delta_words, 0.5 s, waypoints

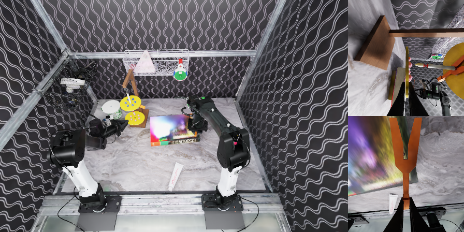R 118 720 454, -1 100 -1, 99 1 -17, 12. L -305 752 558, 69 18 70, 12 -98 13, 5. Camera 867, -1 78 63, 100 1 0

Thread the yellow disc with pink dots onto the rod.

R left 36 down 14 away 28 ccw 26 close 12 L right 1 up 1 away 13 tipaway 0 close 5
